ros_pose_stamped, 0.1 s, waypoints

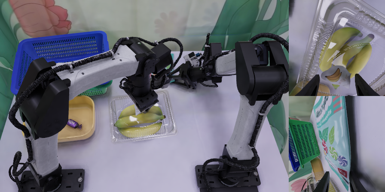R 380 -137 27, 22 83 -51, -15 -49 -86, 32. L 226 -8 104, -3 -1 -100, -84 -53 3, 60. Camera -128 -9 768, 50 -2 -87, -3 -100 0
right_pose: {position: {x: 0.3797, y: -0.1369, z: 0.0266}, orientation: {x: -0.860, y: 0.123, z: -0.060, w: 0.491}}
right_gripper: {position: 0.0320}
left_pose: {position: {x: 0.2257, y: -0.0081, z: 0.1036}, orientation: {x: 0.876, y: -0.482, z: -0.011, w: 0.009}}
left_gripper: {position: 0.0600}

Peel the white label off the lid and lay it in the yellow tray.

right_pose: {position: {x: 0.3800, y: -0.1370, z: 0.0275}, orientation: {x: -0.863, y: 0.119, z: -0.060, w: 0.487}}
right_gripper: {position: 0.0000}
left_pose: {position: {x: 0.2260, y: -0.0085, z: 0.1022}, orientation: {x: 0.876, y: -0.482, z: -0.008, w: 0.009}}
left_gripper: {position: 0.0524}
